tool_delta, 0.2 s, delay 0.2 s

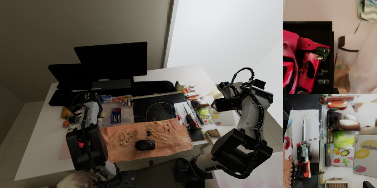R 426 587 377, -10 87 48, 98 1 18, 67. L -333 697 298, -50 85 -15, -26 2 97, 4. Camera 804, -1 79 62, 100 2 0

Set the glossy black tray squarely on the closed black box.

R500500500500500500499 L510500483500500500511
